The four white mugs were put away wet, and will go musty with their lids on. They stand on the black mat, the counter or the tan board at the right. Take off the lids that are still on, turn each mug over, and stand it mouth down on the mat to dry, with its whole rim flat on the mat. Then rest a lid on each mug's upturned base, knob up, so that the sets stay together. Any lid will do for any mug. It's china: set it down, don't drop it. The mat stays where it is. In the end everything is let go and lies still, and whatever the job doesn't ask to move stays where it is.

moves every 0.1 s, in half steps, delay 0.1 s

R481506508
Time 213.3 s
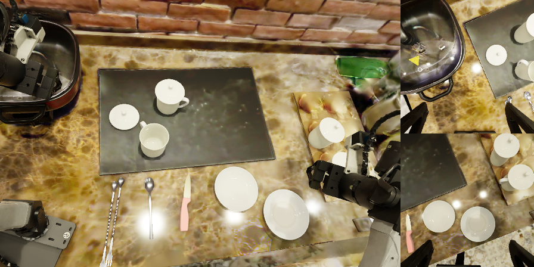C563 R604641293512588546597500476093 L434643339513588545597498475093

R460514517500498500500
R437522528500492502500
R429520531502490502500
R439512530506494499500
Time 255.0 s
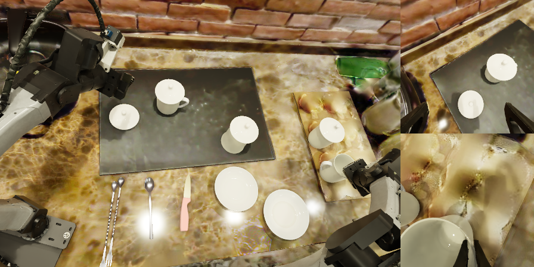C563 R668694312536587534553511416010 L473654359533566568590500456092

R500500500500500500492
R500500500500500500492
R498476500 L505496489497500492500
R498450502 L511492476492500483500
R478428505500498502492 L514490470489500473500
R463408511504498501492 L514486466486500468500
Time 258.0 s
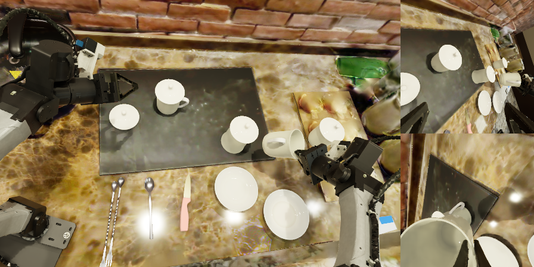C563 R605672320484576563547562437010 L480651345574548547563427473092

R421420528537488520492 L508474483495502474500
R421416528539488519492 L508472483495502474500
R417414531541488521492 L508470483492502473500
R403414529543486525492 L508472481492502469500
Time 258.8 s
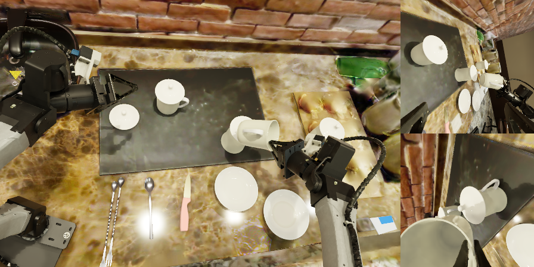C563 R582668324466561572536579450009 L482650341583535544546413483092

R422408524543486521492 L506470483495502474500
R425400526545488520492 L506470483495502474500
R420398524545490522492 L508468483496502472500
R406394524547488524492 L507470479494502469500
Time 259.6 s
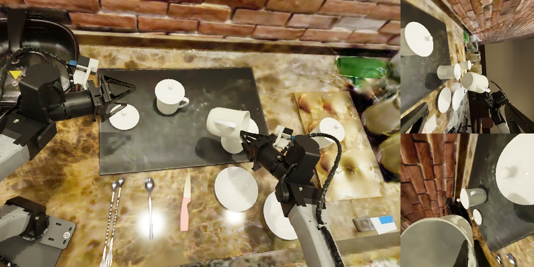C563 R558664328449541576521591465009 L484649338588520543525403494092

R430394519547492522492 L507470479497504476500
R434394522545494522492 L511468478497504474500
R433398525545496524492 L511466478496504472500
R420402524546496526492 L511470476494504469500
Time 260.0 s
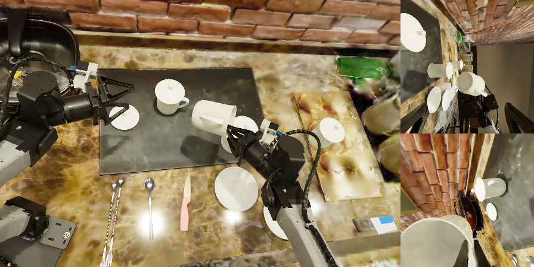C563 R546659330442528577514596475009 L485648337590512543514401499092

R434408517541496523492 L508468481497504474500
R444404517541500521492 L510464481497502474500
R454400516540502517492 L510464481499502476500
R456404518538504517492 L509468479497502476500
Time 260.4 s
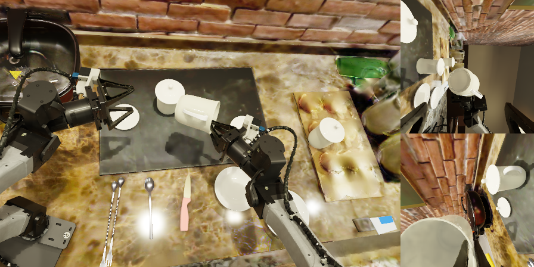C563 R535658332438519576507598481009 L486647334591504541503400505092

R455408514536502516492 L506472483497500478500
R463406513534502516492 L504470487499498480500
R473406513534502514492 L509472491502498484500
R479406513534504514492 L513472494502498488500
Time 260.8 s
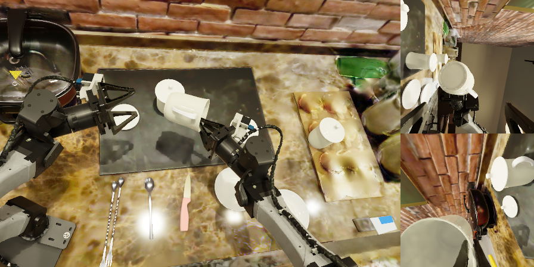C563 R528659332437517576505598483009 L488646332591498540494401509092

R481406510534502512492 L516476498503498492500
R481406510534502512492 L516482502501498494500
R479406511534502512492 L515484504501498494500
R479408511534502512492 L515480504503498494500
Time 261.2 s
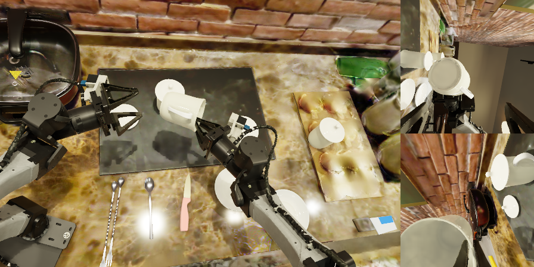C563 R525660333437516576505598483009 L490645331591496540491401510092

R483406510534502512492 L513476504505498493500
R489402509534502512492 L506476503505498493500
R493398509534502514492 L502474502505498495500
R493398509534502514492 L500474502505498495500
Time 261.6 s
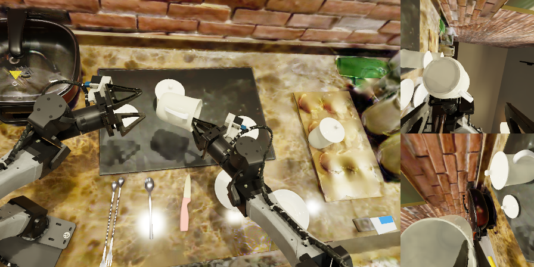C563 R524661333437516576505598483009 L492645332591495540490401511092

R493398507534502512492 L502476500505498495500
R493402507532500512492 L502476500505498495500
R495408507530500512492 L502476500506498497500
R498424502526500511492 L500480500
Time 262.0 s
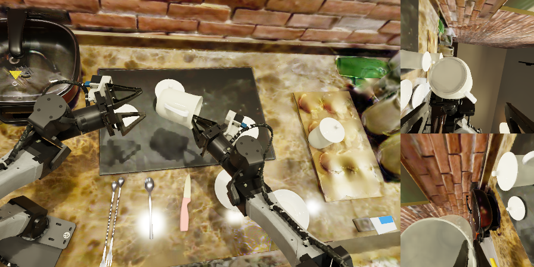C563 R523657334437511577503599488009 L492644332591494541489401510092

R500446498519500508492 L500486498
R499466496513500504492 L500496498
R501478496506500501492
R501484496
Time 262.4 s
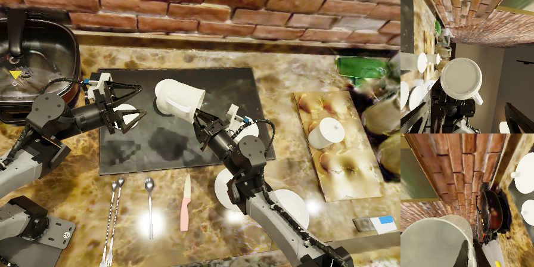C563 R522650335437503577500600496009 L492642332591492542488401508092

R502490498
hold
R500506502
R500512502
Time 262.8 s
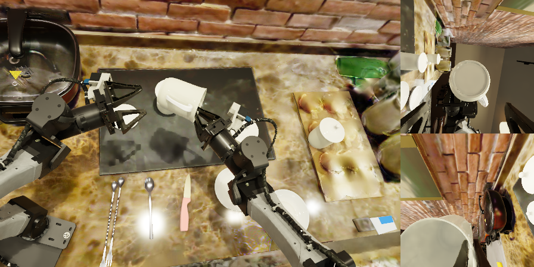C563 R523647335437500577499600499009 L492642332591493542488401508092

R500512502
R500510500
R500512500
R500510500
